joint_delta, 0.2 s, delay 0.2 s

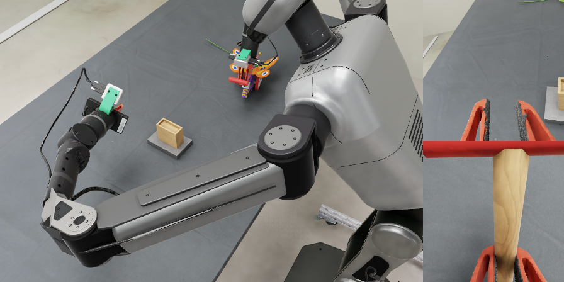R joints 24 112 -56 5 -59 -48, 326 -264 119, -6 48 -87, 99 16 2, 13. L joints -27 130 -75 -32 18 70, 512 129 238, 34 -86 -38, -91 -20 -35, 18. Camera -115 694 983, 34 -58 -74, -86 -50 0

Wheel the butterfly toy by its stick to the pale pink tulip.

R496494491510495488487 L500500500500500500501
